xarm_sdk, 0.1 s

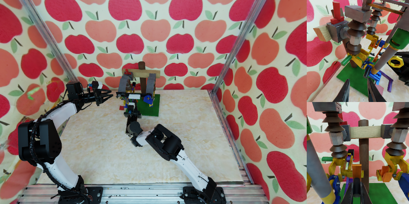R 451 62 183, 96 -8 28, -7 -100 -4, 12. L 478 208 242, 46 -87 -18, -89 -43 -18, 30. Camera -59 -56 798, 65 0 -76, 0 -100 0
right.set_servo_cartesian([451.3, 61.9, 182.9, -8.4, -73.7, -175.8])
right.set_gripper_position(103)
left.set_servo_cartesian([477.8, 207.9, 241.7, -135.9, -75.4, -107.3])
left.set_gripper_position(263)

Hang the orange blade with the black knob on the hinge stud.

right.set_servo_cartesian([449.4, 59.2, 191.0, -9.5, -73.5, -174.7])
right.set_gripper_position(0)
left.set_servo_cartesian([477.9, 207.9, 241.8, -135.5, -75.3, -107.6])
left.set_gripper_position(255)
